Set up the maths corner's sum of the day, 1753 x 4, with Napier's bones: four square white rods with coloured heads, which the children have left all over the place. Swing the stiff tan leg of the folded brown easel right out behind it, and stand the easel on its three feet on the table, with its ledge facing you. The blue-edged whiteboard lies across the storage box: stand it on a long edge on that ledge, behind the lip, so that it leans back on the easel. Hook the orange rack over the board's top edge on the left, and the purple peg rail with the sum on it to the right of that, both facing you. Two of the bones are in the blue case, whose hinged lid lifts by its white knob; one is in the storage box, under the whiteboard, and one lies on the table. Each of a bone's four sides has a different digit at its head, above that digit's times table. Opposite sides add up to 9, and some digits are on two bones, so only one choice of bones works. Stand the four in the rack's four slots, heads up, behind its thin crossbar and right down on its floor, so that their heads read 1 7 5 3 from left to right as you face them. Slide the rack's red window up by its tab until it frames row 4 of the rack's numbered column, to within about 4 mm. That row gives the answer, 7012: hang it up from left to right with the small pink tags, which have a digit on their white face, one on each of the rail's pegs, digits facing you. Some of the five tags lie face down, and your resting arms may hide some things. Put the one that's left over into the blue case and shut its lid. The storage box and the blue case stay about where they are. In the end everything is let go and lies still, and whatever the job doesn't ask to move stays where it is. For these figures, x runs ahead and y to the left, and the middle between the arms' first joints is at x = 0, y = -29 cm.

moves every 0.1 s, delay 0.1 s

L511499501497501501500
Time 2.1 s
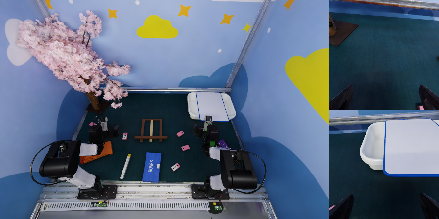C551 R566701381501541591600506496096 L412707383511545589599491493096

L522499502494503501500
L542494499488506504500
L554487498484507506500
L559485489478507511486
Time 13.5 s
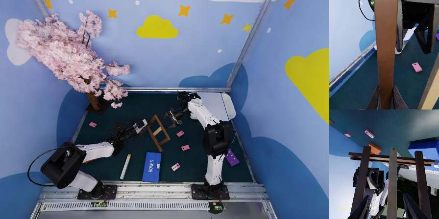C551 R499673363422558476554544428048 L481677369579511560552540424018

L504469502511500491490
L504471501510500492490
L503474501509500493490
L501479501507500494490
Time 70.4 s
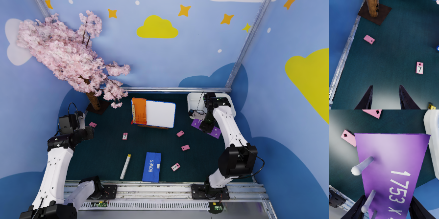C551 R561675361506599515551484585058 L397672353487575565598501518038

R446476542517484492490
R444476544519486492490
R442475548522488493490
R439477550524490495490
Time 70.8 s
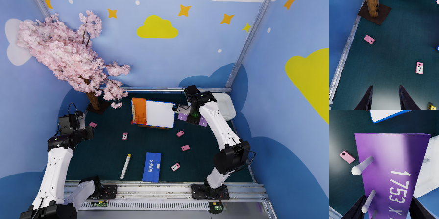C551 R541664371507594533529466589058 L397672353487575565598501518038

R437479551525492496490
R434485553525495496490
R431489554525497496490
R433500553523499496490
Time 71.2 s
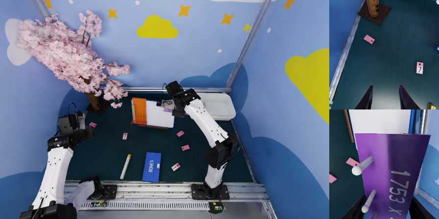C551 R520657383505584554515446583058 L397672353487575565598501518038

R437508550521501496490
R453514543517503496490
R465515537514504497490
R482508526511505499490
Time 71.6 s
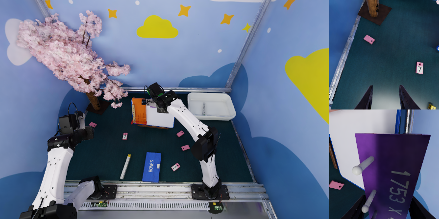C551 R501661394507575566507434575058 L397672353487575565598501518038

R491501519509505501490
R494497514507504502490
R493498512506503502490
R493499511506503502490
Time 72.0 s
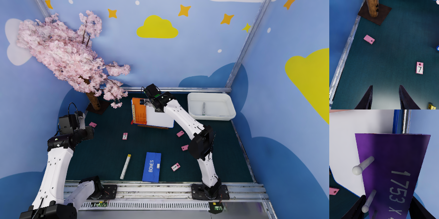C551 R499662397509572569508431572058 L397672353487575565598501518038

R494503510505503501490
R494505509503502501490
R495506506
R497504504
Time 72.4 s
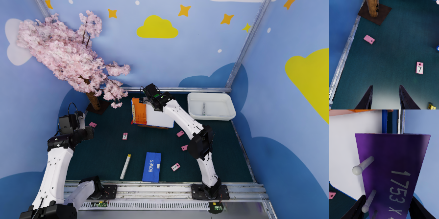C551 R498662399510570571510428569058 L397672353487575565598501518038

hold
R500496500
R500497499
R500497499
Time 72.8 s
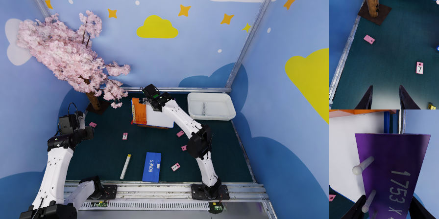C551 R498663400510569571510428569058 L397672353487575565598501518038

R500497499
R501497499
R501498499
R501499499
hold
R501498499
R501500502
R502502504
R502503507501500500490
R502505509
R501505507
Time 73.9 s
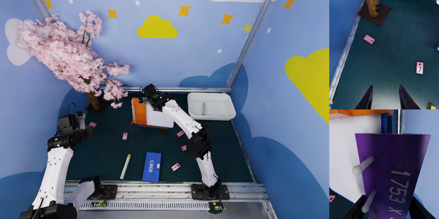C551 R497662401510569572511427568058 L397672353487575565598501518038

R502507505
R503508504
R503509504
R504509503
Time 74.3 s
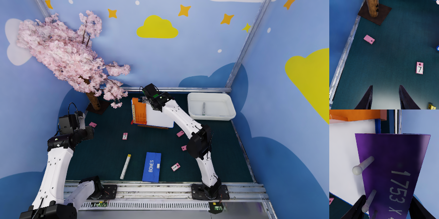C551 R496662401509568573512426567058 L397672353487575565598501518038

R504509503
R504509503
R503506502
R500504501
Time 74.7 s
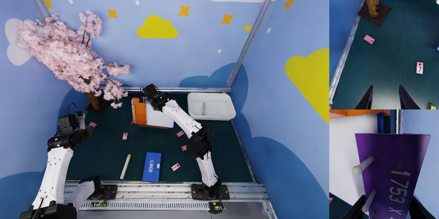C551 R498663402510568573511427567058 L397672353487575565598501518038

R499504500
R498504500
R498504500
R499503500
R499502500
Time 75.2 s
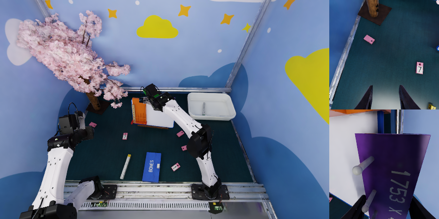C551 R498663402510568572510427568058 L397672353487575565598501518038

hold
hold
hold
hold
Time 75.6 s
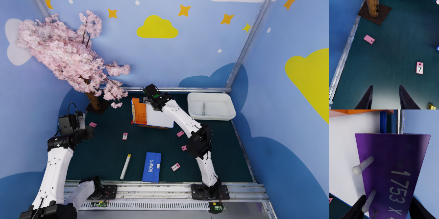C551 R498664402510569572510427568058 L397672353487575565598501518038

hold
R500503499
R501507499501501500490
R501510498
R501507497504501500490
R502503496506501501490
R504500495508502500490
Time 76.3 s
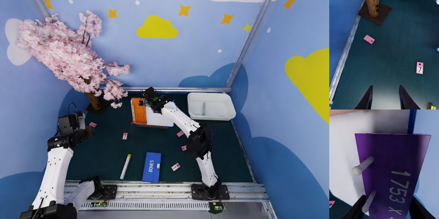C551 R497670402510569572509428568058 L397672353487575565598501518038

R503500495508502500490
R502502495508501499490
R503501496506501499490
R503500497503501499490
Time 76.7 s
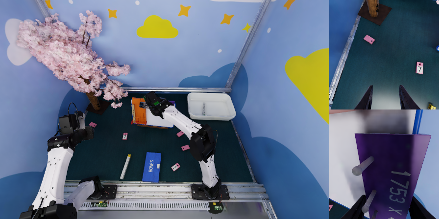C551 R497671401511563577510423563058 L397672353487575565598501518038

R501498498
R501498498
R501498498
R501499498
R501498498
R502499498
R502498499
R503499499
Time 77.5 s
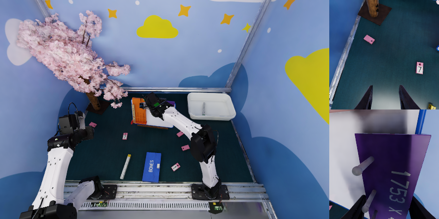C551 R497671401511562578510422561058 L397672353487575565598501518038

R502499498
R502499498
R501498499
R502498499
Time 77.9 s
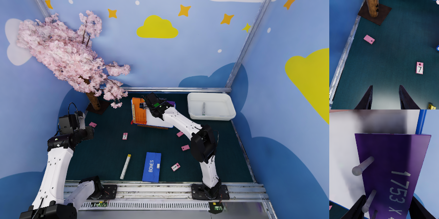C551 R498671401511562578510421561058 L397672353487575565598501518038

R501498499
R501498499500500500521
R501498499500500500521
R501499499500500500519
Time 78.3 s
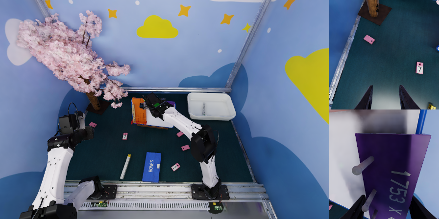C551 R498671400512562577510422561069 L397672353487575565598501518038

R500498500
R499497501
R499496501
R498496501
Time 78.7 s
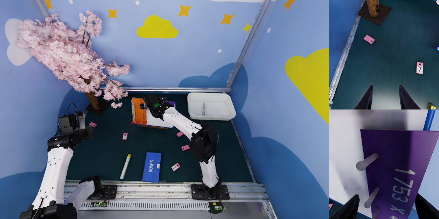C551 R498672400513563577509422562079 L397672353487575565598501518038

R497490493
R496484486
R497480479
R497478474500500502500
R507481473499503507500 L508501500498504501500
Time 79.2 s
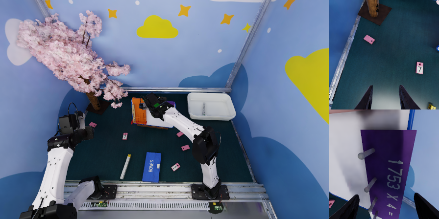C551 R498667396511562578510421561079 L397672353487575565598501518038

R517484474498506512500 L516503501495508501500
R534487473497511519500 L533506500491516503500
R542489471495514525500 L544508498487522505500
R553493474495518529500 L553509494485527507500
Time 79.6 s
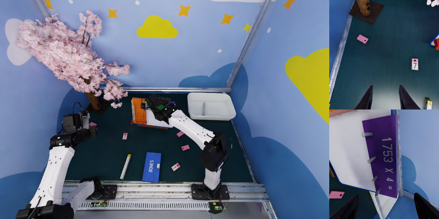C551 R503660387508563577523423560079 L404673354494578563600502507038

R558495476495520532500 L554511489483528509500
R558502476494521532500 L554511485482530510500
R557506476494521531500 L553510483483530511500
R555511477495522530500 L552511481483531513506
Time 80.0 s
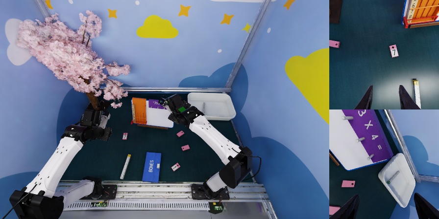C551 R525656378506566575557436552079 L424676353507587549596508473038

R555514476495522529500 L553513479484531513506
R554517476495523528500 L553513477484531514505
R553518477496524528500 L552513476485531514500
R550522476497525527500 L552514474486532515500
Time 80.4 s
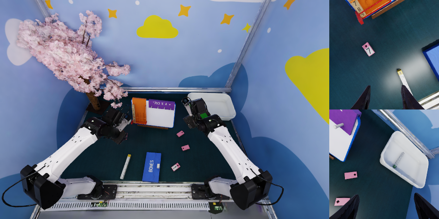C551 R547658369507569572584456533079 L445680347512594532578511439045

R548524475497525526500 L552515472487532515500
R544526475497525525500 L553518468488533515505
R542526476498525525500 L553520466488533515505
R534525478498522522500 L552523462489533515500
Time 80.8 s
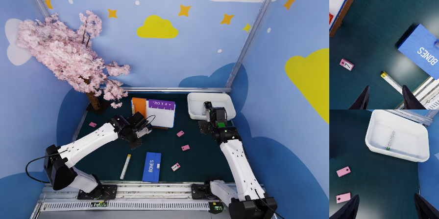C551 R567664360514571569598478503079 L466685339509598517549511414049

R527524480499519520500 L552525460489533515500
R515518487499513516500 L548527456490533514500
R508514492499509513500 L544528455491532514500
R500509498499503509500 L531524460492527512500
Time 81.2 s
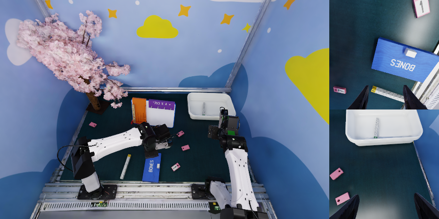C551 R578670352517573566598495481079 L487693327501600508514508401050

R497507501499501506500 L521520467493521511500
R496506502499499504500 L505512480494512508500
R497505502499499503500 L496505490496506507500
R497505503498499503500 L491502494497503506500
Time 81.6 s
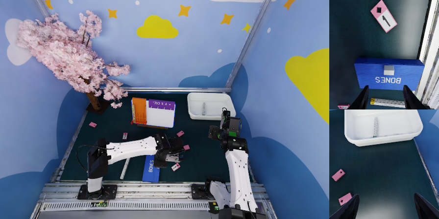C551 R578671351516574566598499478079 L497699318496600505492504400050

R498504503499499502500 L491501495497502505500
R498504503 L491502495497501505500
R499503502 L491502495497501505500
R500502502 L492502496497500505500
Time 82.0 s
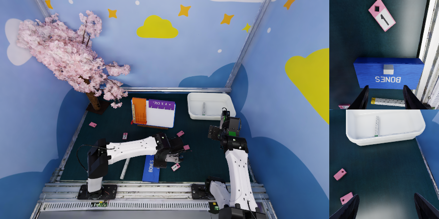C551 R577671352514574565598500479079 L496699318495600504490504401050

R500502501 L495502497498500504500
R501500501 L497501498
L499500499
R501498501
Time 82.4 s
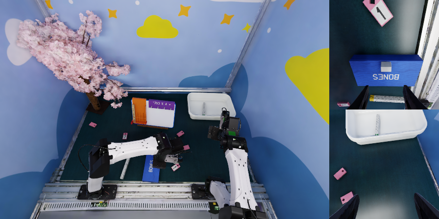C551 R577672352514575565598501479079 L494700317491600502490501401050

hold
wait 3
L500512500
L499523500
L498534500
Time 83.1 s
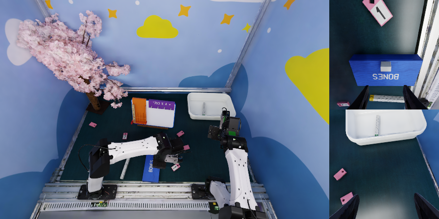C551 R577672352514575565598501479079 L494701317491600502490501400050

L499539500
L502532501
L504525502500500497500
L505515502501500497500
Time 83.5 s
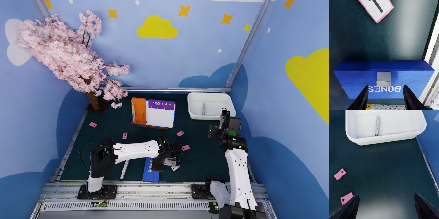C551 R577672352514575565598501479079 L492711316489599501490500400050

L504509502
L501506501
L499505500
L498505500
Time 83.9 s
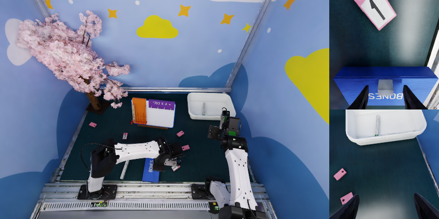C551 R577672352514575565598501479079 L494712317491600502490501400050

L498505500
L498504500
L499502500
hold
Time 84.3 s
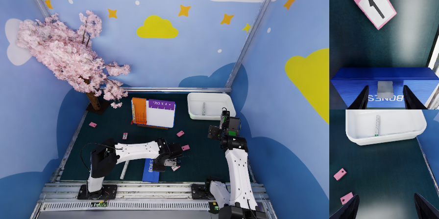C551 R577672352514575565598501479079 L493713316491600502490501400050

hold
hold
hold
hold
L500499500500500500460
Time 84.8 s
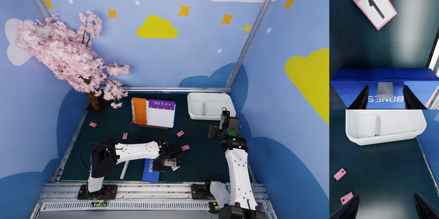C551 R577672352514575565598501479079 L493714317491600502490501400050

L500499500500500500460
L500500500500500500469
L500500500500500500478
L500499500500500500478
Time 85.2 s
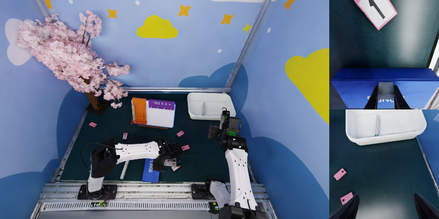C551 R577672352514575565598501479079 L493714317491600502490501401022

L499500500500500500478
L499496500499500496490
L498493500499500492490
L497488500499500483490
L497482501498500477490
L498478502497500471490
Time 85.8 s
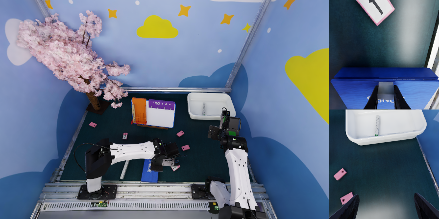C551 R577672352514575565598501479079 L491712316499600501490501401022

L502476502497500468490
L504475501497501466490
L504475501497502466490
L502476501498502466490
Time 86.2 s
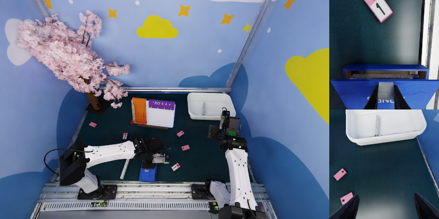C551 R577672352514575565598501479079 L487707317526596499492501400022

L501477501498502466490
L498479500497503466490
L497481500497503466490
L496483500498503466490
